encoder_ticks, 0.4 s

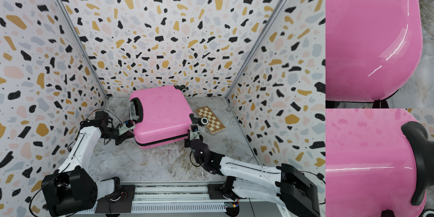R joints 53 70 27 19 44 15, 289 -110 170, 95 12 -28, 13 -99 4, 0. L joints 11 77 61 -66 47 78, 257 228 182, 22 -71 -67, -95 -31 2, 0. Camera -58 62 802, 64 -2 -77, -1 -100 1
2656,2844,2357,2263,2549,2218,0,2170,2927,2740,1297,2579,2938,0

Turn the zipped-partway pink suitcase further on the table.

2649,2837,2342,2294,2536,2215,0,2158,2908,2724,1318,2592,2921,0
